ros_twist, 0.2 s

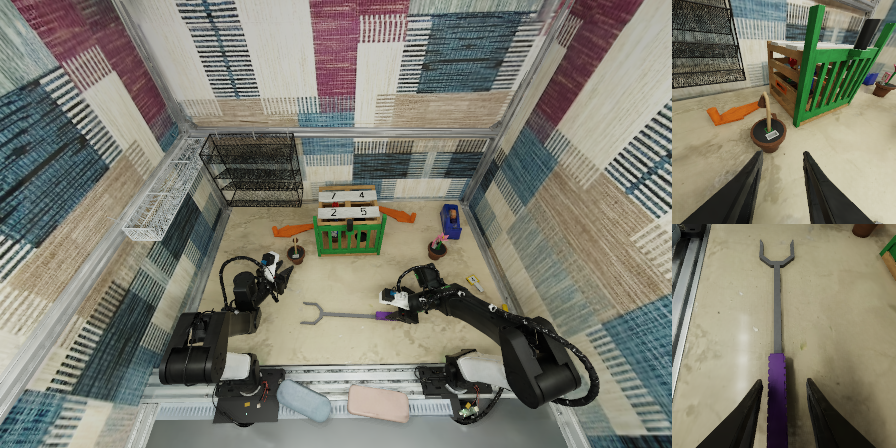R 196 -130 51, 8 69 -72, 99 -10 1, 45. L 336 223 111, 84 -49 -23, -50 -87 3, 41. Camera -124 30 897, 64 1 -77, -1 -100 -2

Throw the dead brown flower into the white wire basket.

right_twist: {linear: {x: -0.006, y: 0.003, z: -0.006}, angular: {x: 0.01, y: 0.04, z: 0.02}}
right_gripper: {position: 0.046}
left_twist: {linear: {x: 0.025, y: 0.047, z: -0.059}, angular: {x: -0.04, y: 0.01, z: 0.12}}
left_gripper: {position: 0.040}
